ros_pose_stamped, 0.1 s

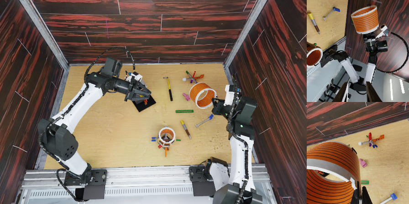R 303 -326 237, 86 24 -45, 7 -93 -36, 5. L 291 -4 313, -19 -94 -30, 22 -34 92, 29. Camera -108 -8 936, 50 -3 -86, -3 -100 1
right_pose: {position: {x: 0.3030, y: -0.3261, z: 0.2370}, orientation: {x: -0.850, y: 0.061, z: -0.492, w: 0.177}}
right_gripper: {position: 0.0051}
left_pose: {position: {x: 0.2908, y: -0.0043, z: 0.3132}, orientation: {x: 0.805, y: 0.035, z: -0.141, w: 0.575}}
left_gripper: {position: 0.0291}

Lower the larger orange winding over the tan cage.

right_pose: {position: {x: 0.3159, y: -0.3035, z: 0.2804}, orientation: {x: -0.798, y: -0.072, z: -0.578, w: 0.155}}
right_gripper: {position: 0.0000}
left_pose: {position: {x: 0.2872, y: -0.0052, z: 0.3088}, orientation: {x: 0.797, y: 0.036, z: -0.168, w: 0.579}}
left_gripper: {position: 0.0300}
